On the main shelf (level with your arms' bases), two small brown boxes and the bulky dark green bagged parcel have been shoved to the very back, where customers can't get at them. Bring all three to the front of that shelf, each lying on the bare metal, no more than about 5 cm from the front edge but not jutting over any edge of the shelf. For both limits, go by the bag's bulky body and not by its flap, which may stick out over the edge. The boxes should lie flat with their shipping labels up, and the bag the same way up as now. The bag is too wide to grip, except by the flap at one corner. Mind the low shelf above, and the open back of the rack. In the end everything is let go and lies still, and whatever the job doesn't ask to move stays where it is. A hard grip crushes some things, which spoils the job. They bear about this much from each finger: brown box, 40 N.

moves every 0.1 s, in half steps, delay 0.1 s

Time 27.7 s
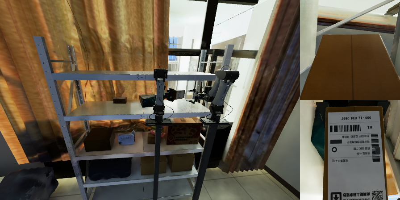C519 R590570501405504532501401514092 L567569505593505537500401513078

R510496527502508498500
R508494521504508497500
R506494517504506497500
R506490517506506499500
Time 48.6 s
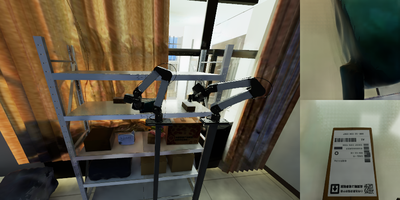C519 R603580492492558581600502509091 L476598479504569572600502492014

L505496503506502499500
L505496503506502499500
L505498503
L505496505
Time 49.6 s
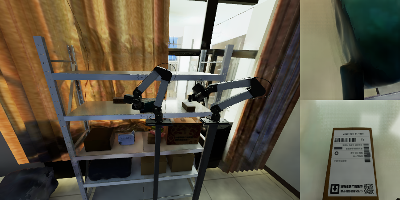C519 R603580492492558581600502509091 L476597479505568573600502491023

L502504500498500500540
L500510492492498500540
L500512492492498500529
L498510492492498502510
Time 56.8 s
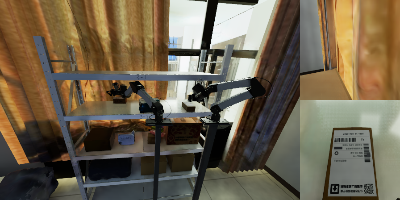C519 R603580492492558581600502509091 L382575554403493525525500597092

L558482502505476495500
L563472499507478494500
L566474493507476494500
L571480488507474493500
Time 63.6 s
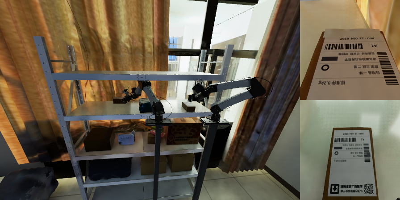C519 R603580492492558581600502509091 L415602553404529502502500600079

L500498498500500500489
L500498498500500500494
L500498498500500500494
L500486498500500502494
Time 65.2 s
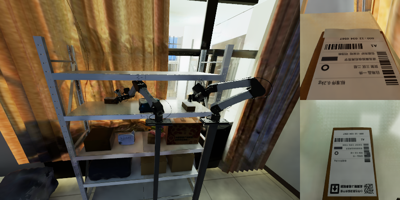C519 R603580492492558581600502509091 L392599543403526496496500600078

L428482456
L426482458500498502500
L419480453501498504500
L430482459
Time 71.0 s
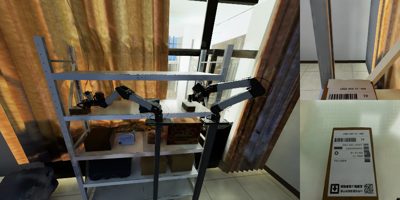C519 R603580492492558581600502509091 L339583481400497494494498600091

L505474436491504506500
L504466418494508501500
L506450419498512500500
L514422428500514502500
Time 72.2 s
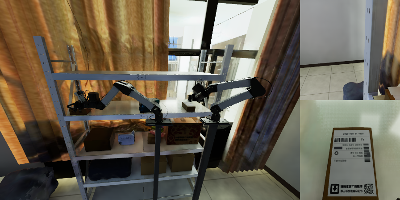C519 R603580492492558581600502509091 L342576451400500501501503600092

L518448490505508503500
L519452492505508503500
L519454492504506501500
L518454490504506501500
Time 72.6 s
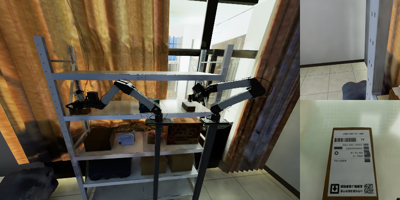C519 R603580492492558581600502509091 L343574448400501503503502600092

L519454492505504503500
L516454497505504505500
L515460501505504503500
L513462505503504504500
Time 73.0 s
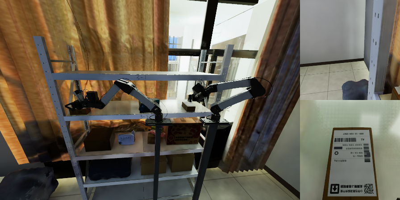C519 R603580492492558581600502509091 L344573446400502504504502600092

L513460503503502504500
L513460503503502504500
L513460503503502504500
L511462504503502505500
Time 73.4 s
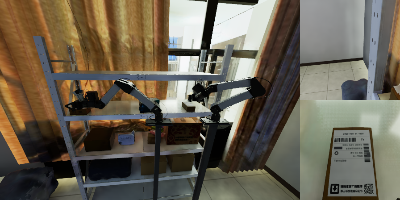C519 R603580492492558581600502509091 L345571446400502504504502600092

L507476503
L504496501
L502508502
L500506500
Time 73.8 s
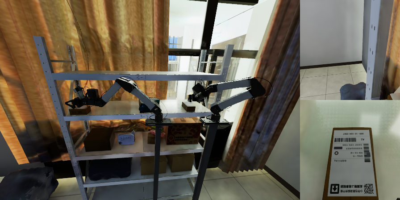C519 R603580492492558581600502509091 L345567446400500505505501600092

hold
hold
hold
hold
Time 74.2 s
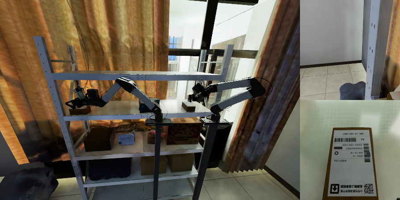C519 R603580492492558581600502509091 L346568446400500505505500600092

hold
hold
hold
hold
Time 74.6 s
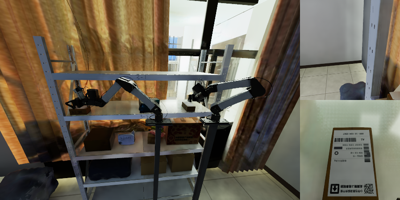C519 R603580492492558581600502509091 L346568446400500505505500600092

hold
hold
hold
hold
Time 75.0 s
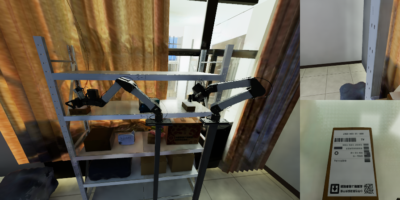C519 R603580492492558581600502509091 L346568446400500505505500600092

done
